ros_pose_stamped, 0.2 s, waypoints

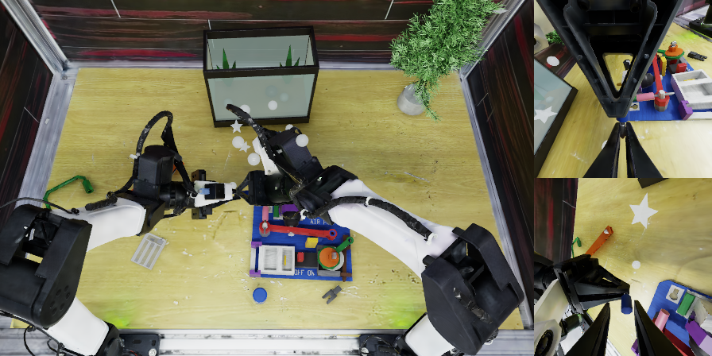R 310 28 124, 24 65 -73, 25 -76 -60, 31. L 315 58 88, 16 -91 -38, -95 -4 -32, 6. Camera 4 -5 857, 42 -1 -91, 0 -100 1
right_pose: {position: {x: 0.3101, y: 0.0278, z: 0.1238}, orientation: {x: -0.926, y: -0.077, z: -0.155, w: 0.336}}
right_gripper: {position: 0.0313}
left_pose: {position: {x: 0.3145, y: 0.0580, z: 0.0878}, orientation: {x: 0.534, y: -0.636, z: 0.483, w: 0.278}}
left_gripper: {position: 0.0061}

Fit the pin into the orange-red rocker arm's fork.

right_pose: {position: {x: 0.3079, y: 0.0282, z: 0.1144}, orientation: {x: -0.930, y: -0.071, z: -0.146, w: 0.330}}
right_gripper: {position: 0.0312}
left_gripper: {position: 0.0000}
